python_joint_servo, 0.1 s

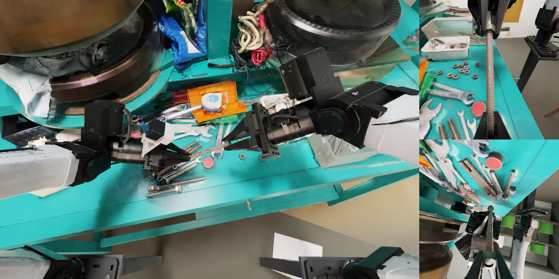R joints 28 86 60 -31 -46 116, 252 -36 163, -2 81 -58, -96 -17 -20, 16. L joints -19 91 33 16 63 37, 248 63 102, 2 -95 -31, -100 -3 3, 9. Camera 53 2 551, 47 1 -88, 1 -100 0
right.servo_j([0.495, 1.506, 1.047, -0.549, -0.805, 2.027])
right.gripper.move(0.016)
left.servo_j([-0.336, 1.591, 0.571, 0.273, 1.093, 0.649])
left.gripper.move(0.009)

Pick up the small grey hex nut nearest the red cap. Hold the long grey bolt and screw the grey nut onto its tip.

right.servo_j([0.487, 1.499, 1.054, -0.564, -0.804, 2.047])
right.gripper.move(0.000)
left.servo_j([-0.333, 1.592, 0.570, 0.271, 1.085, 0.665])
left.gripper.move(0.000)
